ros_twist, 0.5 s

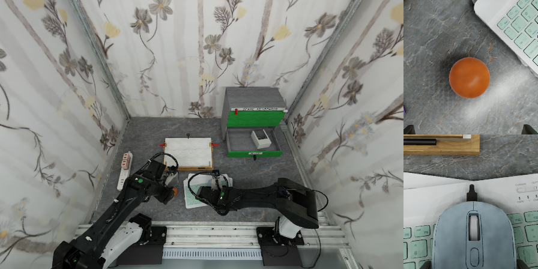R 206 -19 44, 64 3 -77, 5 -100 0, 61. L 170 219 103, 25 -21 -94, -61 -79 1, 80. Camera -107 61 878, 63 -1 -78, 0 -100 2

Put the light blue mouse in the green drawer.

right_twist: {linear: {x: 0.062, y: -0.048, z: 0.131}, angular: {x: 0.04, y: 0.01, z: -0.03}}
right_gripper: {position: 0.055}
left_twist: {linear: {x: 0.000, y: 0.000, z: 0.000}, angular: {x: 0.00, y: 0.00, z: 0.00}}
left_gripper: {position: 0.080}
